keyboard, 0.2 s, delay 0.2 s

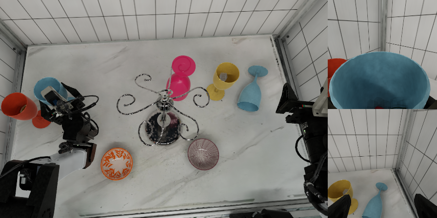R 379 492 225, 10 19 98, 99 -5 -10, 92. L -345 636 266, -69 -2 72, 72 0 69, 79. Camera 802, 2 95 32, 100 -2 0

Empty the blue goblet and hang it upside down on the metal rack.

L> d13 r13 s12 k1 e1 j3 x6
